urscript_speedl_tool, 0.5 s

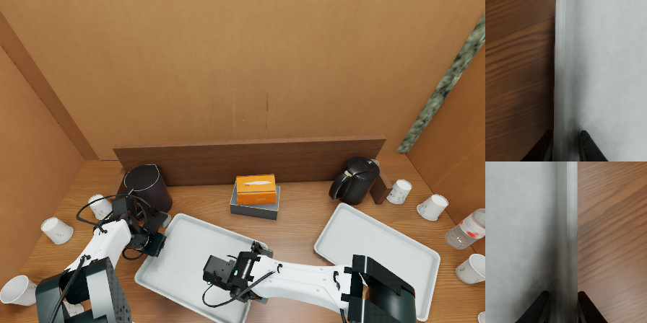R 23 738 212, 14 94 30, 92 -2 -39, 15. L -290 743 331, 16 95 28, 93 -5 -36, 14. Camera 820, -1 73 69, 100 2 0

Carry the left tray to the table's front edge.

speedl(in_tool([0.055, 0.121, 0.029, 0.10, -0.01, -0.30]), a=5) # right
rq_move(255) # right
speedl(in_tool([-0.039, 0.125, -0.003, 0.11, 0.01, -0.29]), a=5) # left
rq_move(255) # left
